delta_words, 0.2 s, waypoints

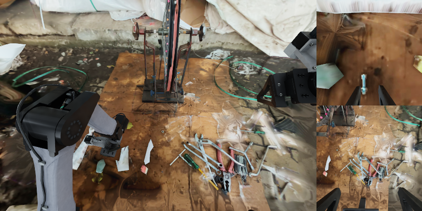R 300 249 221, 0 88 47, 100 -1 1, 92. L -255 686 250, -42 91 6, 11 -1 99, 29. Camera 711, 0 79 61, 100 0 0

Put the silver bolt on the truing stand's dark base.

L down 1 near 1 tipaway 0 close 1
